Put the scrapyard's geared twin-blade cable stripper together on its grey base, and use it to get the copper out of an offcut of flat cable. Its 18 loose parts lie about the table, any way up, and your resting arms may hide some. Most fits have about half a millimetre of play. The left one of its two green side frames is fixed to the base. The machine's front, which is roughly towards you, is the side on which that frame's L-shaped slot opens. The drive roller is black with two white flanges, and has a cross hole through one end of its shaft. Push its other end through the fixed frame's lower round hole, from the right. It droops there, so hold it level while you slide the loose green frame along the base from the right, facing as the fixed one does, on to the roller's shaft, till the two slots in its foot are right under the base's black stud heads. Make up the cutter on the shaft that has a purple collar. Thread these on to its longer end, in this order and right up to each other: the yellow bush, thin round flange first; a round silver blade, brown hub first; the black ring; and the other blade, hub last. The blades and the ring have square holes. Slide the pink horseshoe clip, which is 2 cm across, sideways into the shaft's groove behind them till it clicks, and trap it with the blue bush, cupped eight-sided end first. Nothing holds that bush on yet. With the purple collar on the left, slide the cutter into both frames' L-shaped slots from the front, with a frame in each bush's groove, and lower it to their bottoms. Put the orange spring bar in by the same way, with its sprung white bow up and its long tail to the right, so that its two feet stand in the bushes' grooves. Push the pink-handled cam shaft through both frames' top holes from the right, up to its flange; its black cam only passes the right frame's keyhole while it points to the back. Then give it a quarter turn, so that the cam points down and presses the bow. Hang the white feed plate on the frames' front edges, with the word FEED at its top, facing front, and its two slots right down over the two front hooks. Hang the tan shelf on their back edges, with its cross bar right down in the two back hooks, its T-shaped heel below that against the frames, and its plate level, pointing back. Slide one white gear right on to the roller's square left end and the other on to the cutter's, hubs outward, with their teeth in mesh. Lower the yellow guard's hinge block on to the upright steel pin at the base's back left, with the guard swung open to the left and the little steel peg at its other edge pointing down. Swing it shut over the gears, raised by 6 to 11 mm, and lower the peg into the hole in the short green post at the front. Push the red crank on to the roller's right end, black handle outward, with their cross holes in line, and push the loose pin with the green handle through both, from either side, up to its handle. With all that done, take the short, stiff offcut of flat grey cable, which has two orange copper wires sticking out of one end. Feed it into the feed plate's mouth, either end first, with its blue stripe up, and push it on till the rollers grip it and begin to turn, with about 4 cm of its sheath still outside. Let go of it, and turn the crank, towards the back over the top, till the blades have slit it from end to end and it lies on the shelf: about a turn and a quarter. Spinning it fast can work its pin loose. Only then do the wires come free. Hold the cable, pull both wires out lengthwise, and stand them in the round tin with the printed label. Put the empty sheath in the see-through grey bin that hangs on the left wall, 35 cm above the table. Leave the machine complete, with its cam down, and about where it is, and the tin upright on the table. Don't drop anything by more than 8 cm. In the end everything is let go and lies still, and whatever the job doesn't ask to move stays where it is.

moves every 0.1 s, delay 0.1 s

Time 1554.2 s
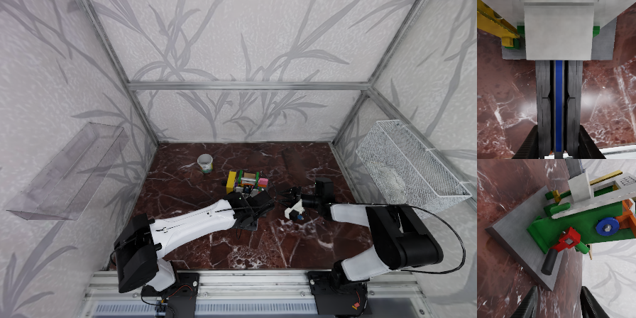C551 R550679335411533530482412544044 L510674307504596527599500486036

L499502505
L500502504
L500502504
L500502504
L500502504
L500502504
L499502503
L500502503
L500502503
L499502503
L499502502
L499502502
L499502502
